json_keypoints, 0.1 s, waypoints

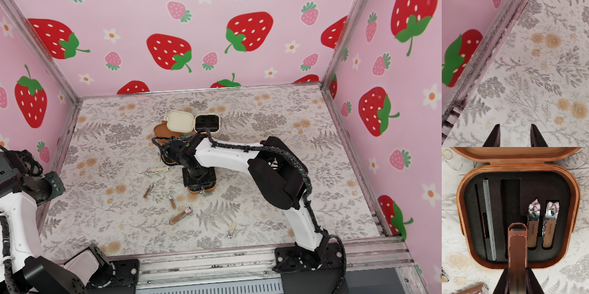R 255 10 50, 10 0 -99, 10 -99 1, 17. L 221 444 162, 46 25 -85, 47 -88 0, 29. Camera -136 -45 849, 56 -2 -83, -7 -100 -2
{"right": {"points": [242.5, 10.2, 169.8, 253.1, 28.4, 50.2, 256.8, -8.2, 50.6]}, "left": {"points": [164.9, 414.4, 263.6, 232.2, 422.4, 161.6, 209.1, 465.7, 161.5]}}

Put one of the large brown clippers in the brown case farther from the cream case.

{"right": {"points": [239.7, 10.3, 160.9, 250.0, 27.4, 41.5, 253.9, -3.7, 41.5]}, "left": {"points": [165.0, 415.4, 263.9, 231.7, 423.3, 161.4, 208.5, 466.6, 161.5]}}
